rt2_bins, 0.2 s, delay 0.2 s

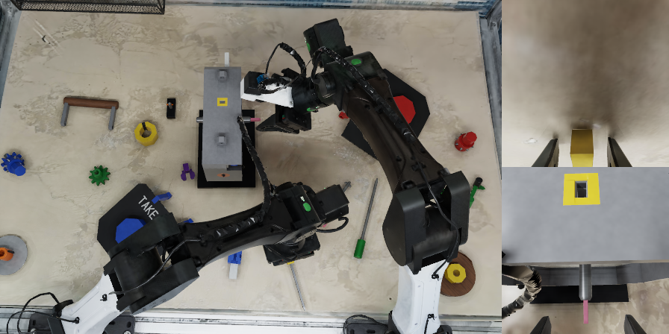R 408 -31 161, -1 70 -71, 100 3 1, 57. L 161 -91 18, -20 -6 -98, 30 -96 0, 34. Camera 33 -11 1002, 30 0 -95, 3 -100 1

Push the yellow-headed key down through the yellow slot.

0 128 128 128 128 128 128 98 129 128 130 128 128 128 255
